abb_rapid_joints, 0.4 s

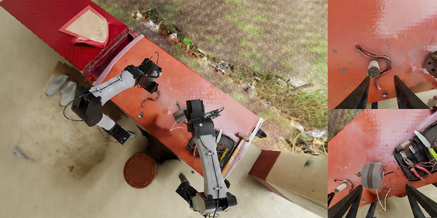R joints 46 111 106 -71 14 74, 324 -38 176, 34 0 -94, -47 -87 -17, 92. L joints -1 93 67 -48 9 -2, 345 277 98, 27 -16 -95, -2 -99 16, 51. Camera 124 16 894, 19 15 -97, 63 -78 0
T_ROB_R: MoveAbsJ [45.8,110.6,105.6,-70.7,14.1,73.6], vmax, fine, tool0;
T_ROB_R: g_MoveTo 92.2;
T_ROB_L: MoveAbsJ [-1.3,93.1,66.6,-47.6,8.7,-2.4], vmax, fine, tool0;
T_ROB_L: g_MoveTo 51.4;

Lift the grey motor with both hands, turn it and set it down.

T_ROB_R: MoveAbsJ [48.3,114.8,109.6,-70.7,14.5,76.7], vmax, fine, tool0;
T_ROB_L: MoveAbsJ [-4.0,92.7,65.2,-42.1,19.2,-25.9], vmax, fine, tool0;
T_ROB_L: g_MoveTo 52.0;
